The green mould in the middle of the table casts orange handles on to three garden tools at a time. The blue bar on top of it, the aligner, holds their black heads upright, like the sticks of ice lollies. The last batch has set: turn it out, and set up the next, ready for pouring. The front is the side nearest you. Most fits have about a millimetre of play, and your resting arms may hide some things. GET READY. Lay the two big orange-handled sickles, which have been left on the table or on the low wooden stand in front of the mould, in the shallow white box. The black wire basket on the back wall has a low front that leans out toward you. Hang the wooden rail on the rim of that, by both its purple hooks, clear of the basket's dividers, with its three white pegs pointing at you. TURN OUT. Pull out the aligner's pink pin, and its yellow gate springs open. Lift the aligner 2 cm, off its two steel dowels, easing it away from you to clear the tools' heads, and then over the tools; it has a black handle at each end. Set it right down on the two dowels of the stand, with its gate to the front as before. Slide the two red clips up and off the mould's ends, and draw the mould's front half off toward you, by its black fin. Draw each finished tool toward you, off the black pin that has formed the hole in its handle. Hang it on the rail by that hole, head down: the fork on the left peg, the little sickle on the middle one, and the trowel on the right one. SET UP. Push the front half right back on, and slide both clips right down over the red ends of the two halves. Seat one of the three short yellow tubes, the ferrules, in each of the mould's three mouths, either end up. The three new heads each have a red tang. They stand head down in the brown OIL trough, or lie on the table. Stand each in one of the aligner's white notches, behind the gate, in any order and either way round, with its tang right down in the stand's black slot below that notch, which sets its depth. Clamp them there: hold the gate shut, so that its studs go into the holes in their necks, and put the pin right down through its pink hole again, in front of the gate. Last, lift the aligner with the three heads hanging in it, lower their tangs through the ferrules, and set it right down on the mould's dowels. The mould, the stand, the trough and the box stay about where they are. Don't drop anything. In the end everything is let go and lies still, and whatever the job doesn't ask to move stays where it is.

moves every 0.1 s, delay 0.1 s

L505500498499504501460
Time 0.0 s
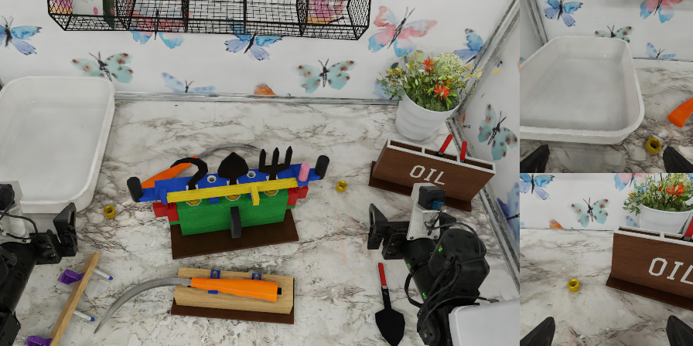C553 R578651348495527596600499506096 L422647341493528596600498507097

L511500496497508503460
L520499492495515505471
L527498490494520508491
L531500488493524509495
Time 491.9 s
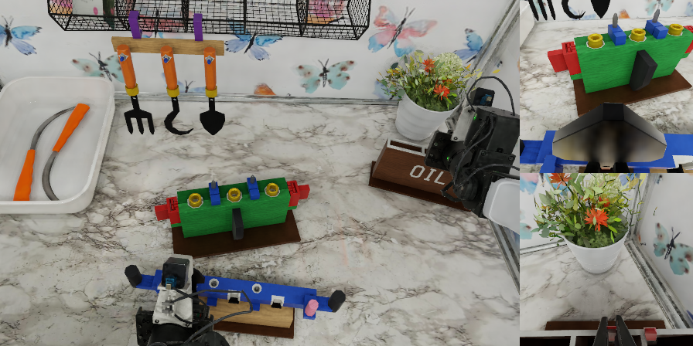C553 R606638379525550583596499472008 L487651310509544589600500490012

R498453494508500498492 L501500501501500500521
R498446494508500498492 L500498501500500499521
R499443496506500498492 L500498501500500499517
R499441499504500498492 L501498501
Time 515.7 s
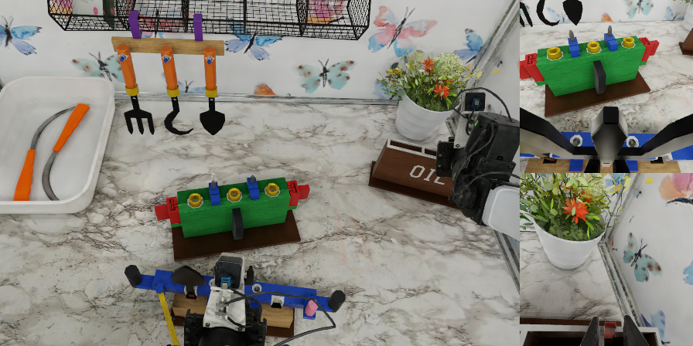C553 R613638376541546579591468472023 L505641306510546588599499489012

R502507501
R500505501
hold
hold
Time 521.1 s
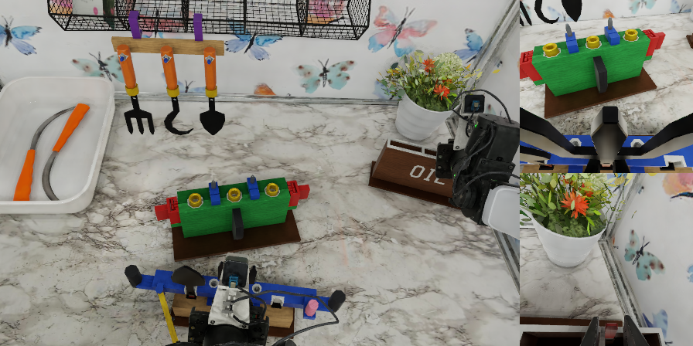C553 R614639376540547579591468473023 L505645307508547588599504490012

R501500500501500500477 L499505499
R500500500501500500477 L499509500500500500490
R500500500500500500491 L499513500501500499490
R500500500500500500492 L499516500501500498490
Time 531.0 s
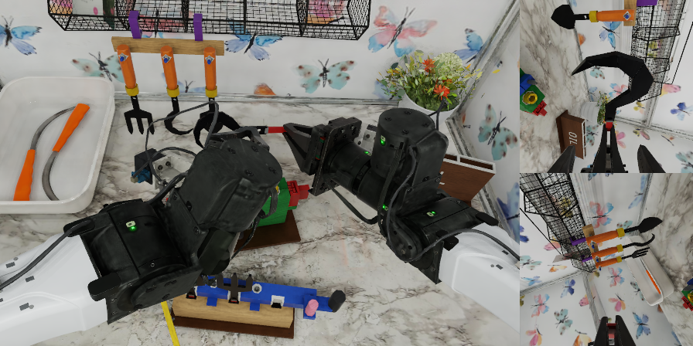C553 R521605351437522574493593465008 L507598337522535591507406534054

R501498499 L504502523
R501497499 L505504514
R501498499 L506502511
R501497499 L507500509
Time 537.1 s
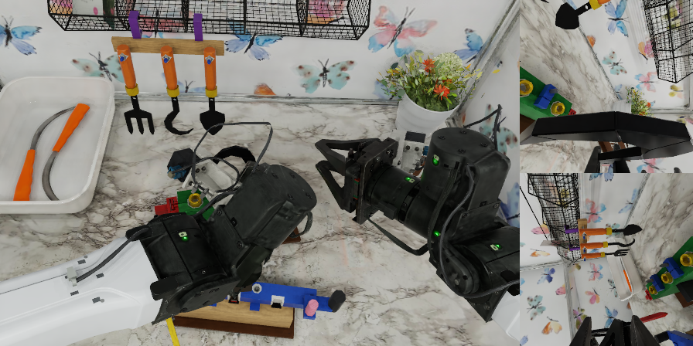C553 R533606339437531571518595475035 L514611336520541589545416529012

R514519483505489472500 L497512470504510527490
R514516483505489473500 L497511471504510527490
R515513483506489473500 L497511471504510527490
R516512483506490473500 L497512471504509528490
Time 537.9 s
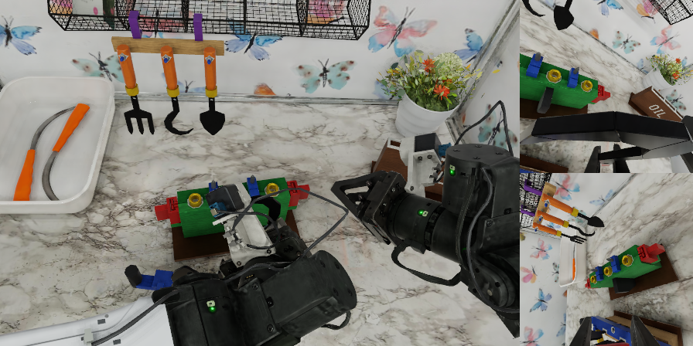C553 R541615329443552564565576496035 L519618318518545588583446511012

R521514485506492472500 L499522474504509531490
R521514485506492472500 L500520474504509530490
R521516485505492471500 L500518475504509530490
R522518484504492471500 L500515475504509529490
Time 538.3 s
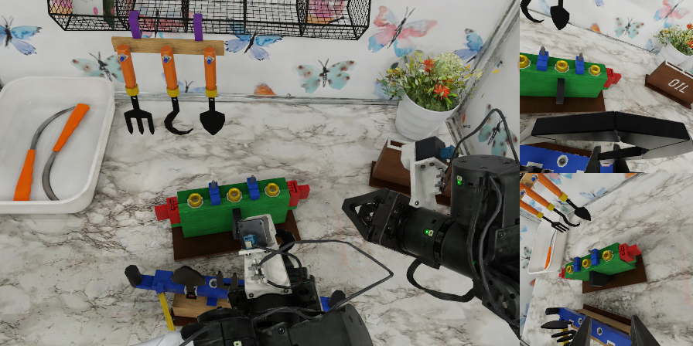C553 R546617325451559564581558510035 L521625309514547587595470500012

R522520484504492471500 L499517481504508526490
R522521484503493471500 L497520486503506523490
R517519487501495478500 L495516493503504517490
R515519487500495479500 L495515499502502511490
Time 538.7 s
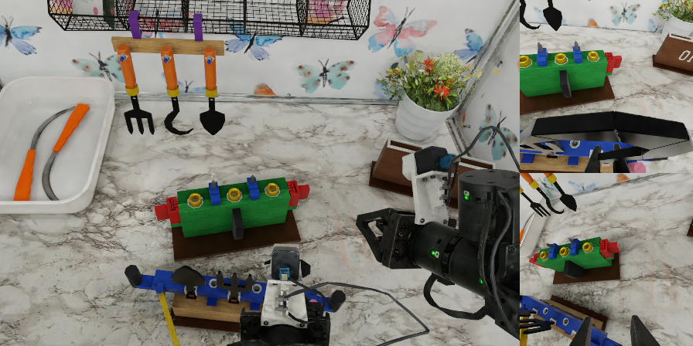C553 R551620321461564566591535520035 L523630303511548587599491492012

R514518488500495481500 L496512503502502507490
R514517488500495481500 L496514504502501505490
R511514491499497486500 L496514503502501505490
R510512492499498487500 L496514503502501504490
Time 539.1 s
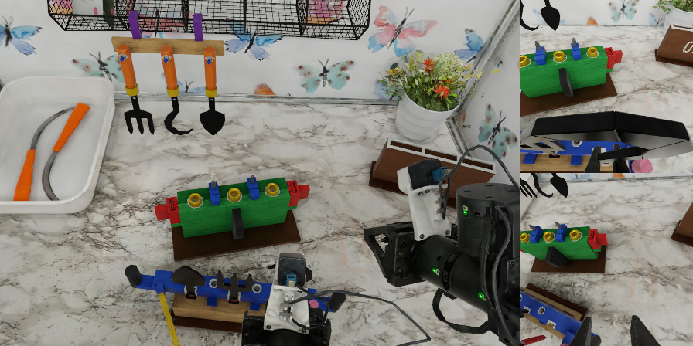C553 R555623319468567567594519527035 L523633302511548587599495490012

R509513492498498488500 L495513504501500504490
R510513491498498488500 L495513505501500504490
R510513490499498487500 L495514505501500504490
R510513490499498487500 L494515506501500504490
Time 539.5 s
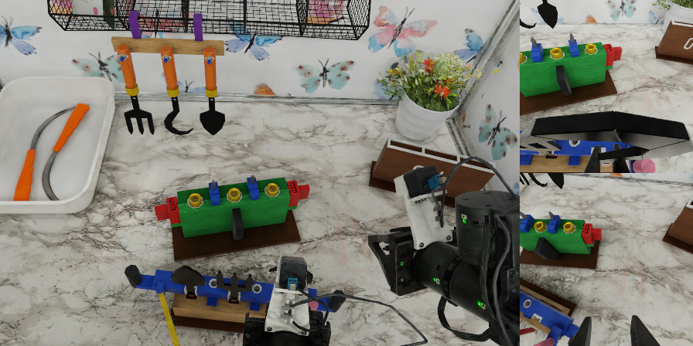C553 R556624317472568568595509530035 L524635303511548587599496490012

R508511492498499490500 L494513505501500504490
R508509495497500493500 L494510504501500503490
R506508496497501495500 L495508503501500503490
R505508496496501496500 L494507503501500503490
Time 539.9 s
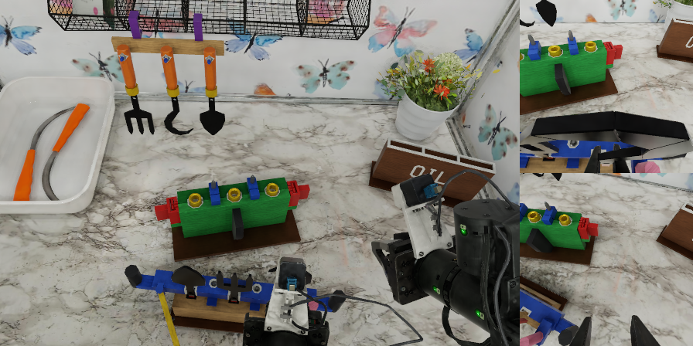C553 R558625316475568569594502533035 L524637303511548587599496490012

R505508497496501497500 L494506503501500504490
R504508497496501497500 L493507503501500504490
R504508497496501497500 L493507503500499504490
R503508496496502498500 L493507503500499504490
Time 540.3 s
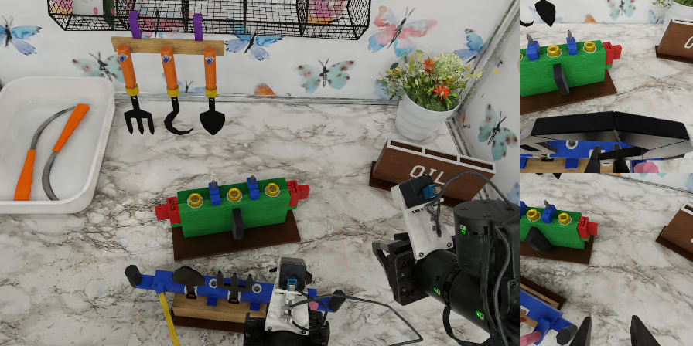C553 R558625316475568569594501533035 L524637303512547587599495489012

R504508497496502498500 L493507503500499504490
R504508497496502498500 L493506503501499504490
R504507497496502498500 L493505503501499504490
R504507497496502498500 L493505503501499504490
R504507497496502498500 L492505503500499504490
R504507497496502498500 L492505503501499504490
R503507497496502498500 L493505502501499504490
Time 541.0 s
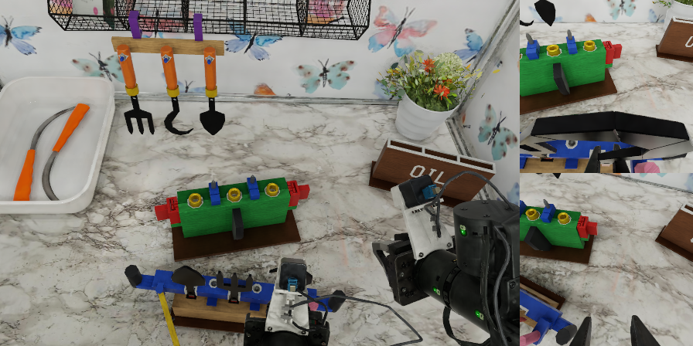C553 R558625316476569568594500533035 L524638303511547587599496489012

R503506497496502498500 L493505503501499504490
R502504498 L493505503500499503490
R501502498 L493504502500499503490
L493504502501499503490
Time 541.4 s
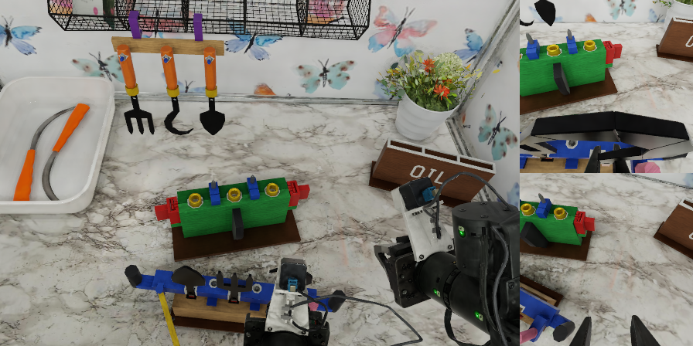C553 R559626315477570568595499532035 L524638303511547587599496489012

L493504502501500504490
L493504503501500504490
L493504503501499503490
L493504502500499503490
L493504502500499503490
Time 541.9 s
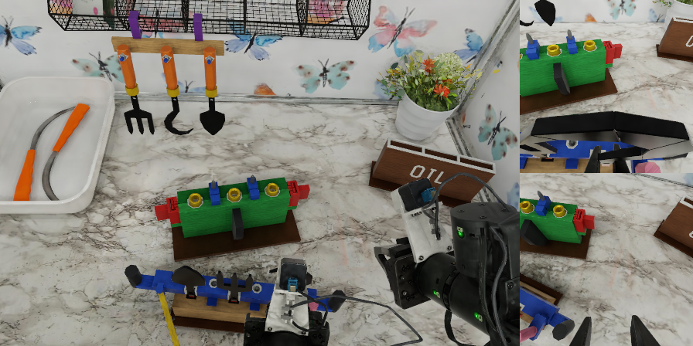C553 R559627315478571567595499532035 L524638303511547587599496489012

L493504503501499503490
R500498501 L493504503501500503490
R500497501 L493504503501500503490
R500497501 L493504502500499503490
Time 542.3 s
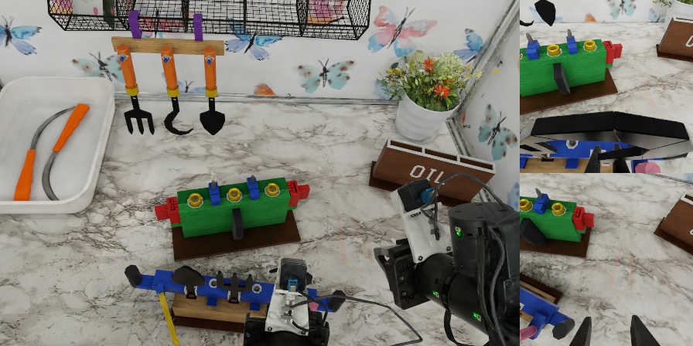C553 R559627315478572566595499532035 L524638303511547587599496489012

R500497501 L493504502500499503490
R500497501 L493504502500499503490
R500497501 L493504502501499503490
R500497501 L493504503501499503490
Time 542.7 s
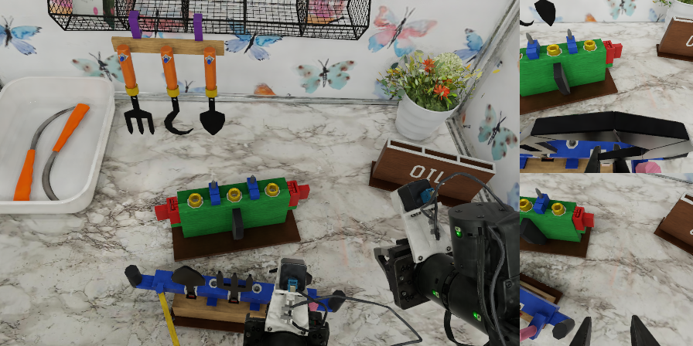C553 R559627315478572566595499532035 L524638303511547587599497489012

R500498501 L493504503501499503490
L493504502500499503490
L493504503500499503490
L493504503501499503490
L493506502501500503490
L493509502501500503490
L493513502501499503490
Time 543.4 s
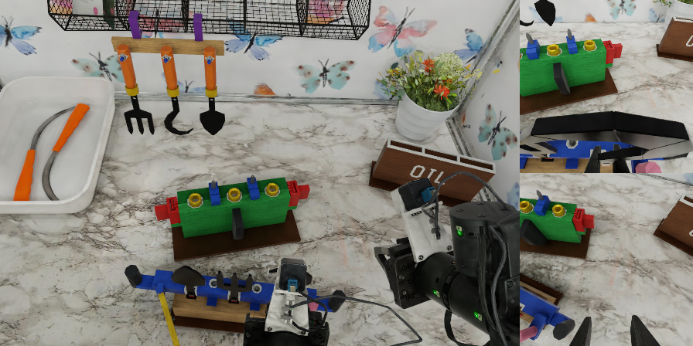C553 R559627315478571567595499532035 L524638303511547587599496489012

L493512502501499504490
L493510502501500503490
L493508502501500503490
L493506502
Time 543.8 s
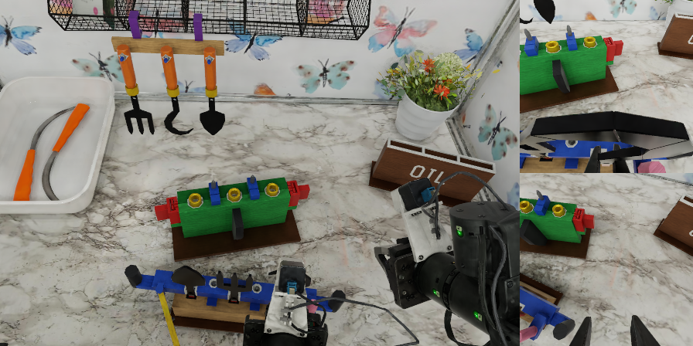C553 R559627315478571567595499532035 L524640303511547587599497489012

L494504502
L494504502501500503490
L493504502501499503490
L493504502501499503490
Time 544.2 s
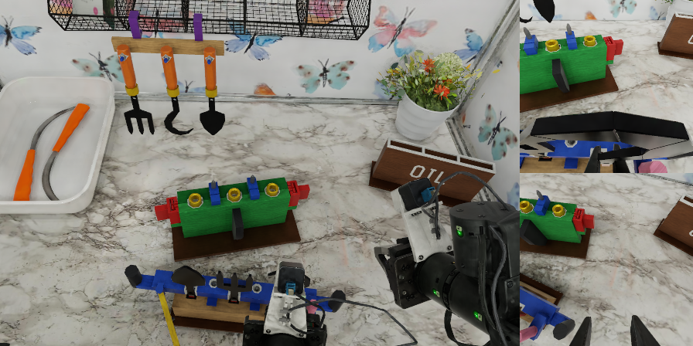C553 R559627315478571567595499532035 L524641303511547587599496489012

L493504502501500503490
L493504502501500503490
L493504502501499503490
L493504502501499504490
L493504501501500504490
L493504502501500504490
L493504502500499504490
L493504501500500504490
L493504501501500503490
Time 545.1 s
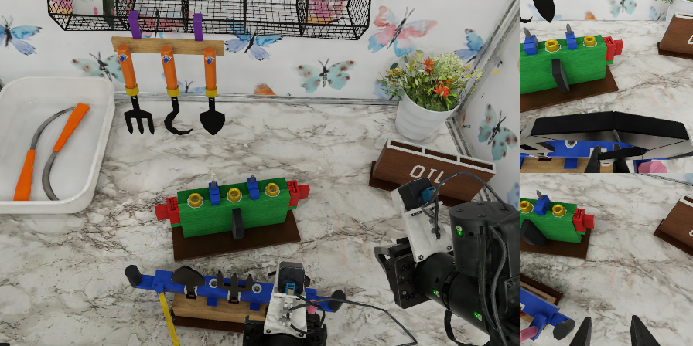C553 R559627315478571567595499532035 L524641303511547587599496489012

L494504502501500503490
L494504502501499503490
L493504502501499503490
L493504502500500503490
L493504501501500503490
L493504501501500503490
L493504502501499503490
L493504502500499503490
L493504501500500503490
L493504501501500504490
L493504501501500504490
L493504502501500504490
L494504501501500504490
L494504501501500504490
L494504502501500504490
L493504502500500504490
L493504501501500504490
L494504501501500504490
L494504501501500504490
L494504501500500504490
L493504502501500504490
L494504501501500504490
L494504501501500504490
L493504502501500504490
L493504502501500504490
L494504501500500504490
L494504501500500504490
L494504501501500504490
L494504501501500503490
L494504502501500503490
L494504502500500503490
L494504501500500504490
L493504501501500504490
L493504501500500504490
L494504501500500504490
L494504501501500504490
L494504502501500504490
L494504502500500503490
L494504501500500503490
L494504501501500503490
L494504502501500503490
L494504502500500504490
L494504501500500504490
L494504501500500504490
L494504501500500504490
L494504502501500504490
L494504502501500504490
L494504502500500503490
L494504501500500503490
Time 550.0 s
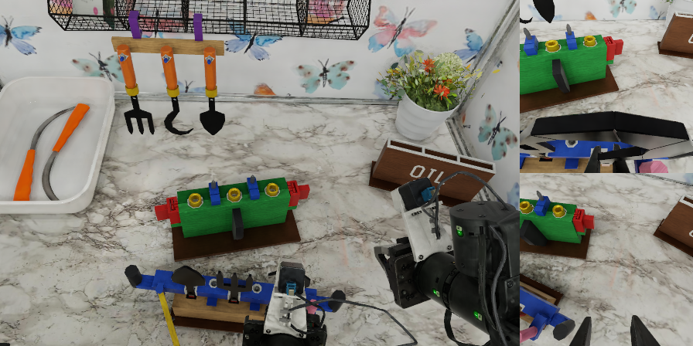C553 R559627315478571567595499532035 L524641303511547587599497489012

L494504501500500503490
L494504501500500503490
L494504501500500503490
L494504501500500503490
L494504502
L496502501
L498500501
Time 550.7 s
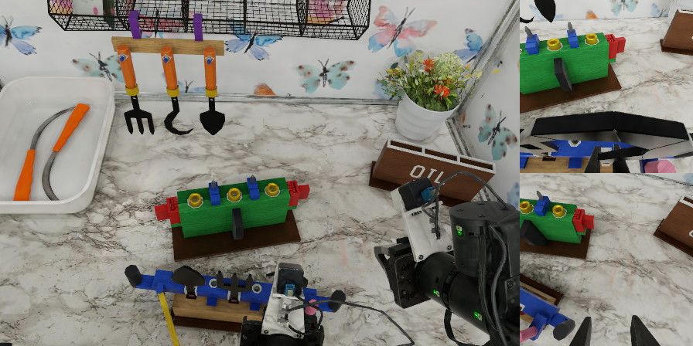C553 R559627315478571567595499532035 L523642304510548587599499489012

hold
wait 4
L500499503
L500500506
L500500507
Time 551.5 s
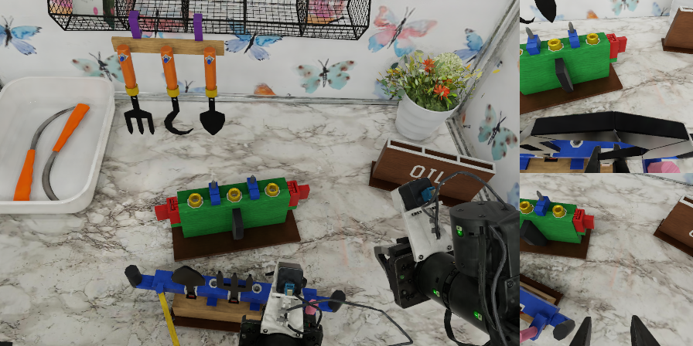C553 R559627315478571567595499532035 L522642304510548587599500489012

L501500505
L503500502
L502500501
L502500501
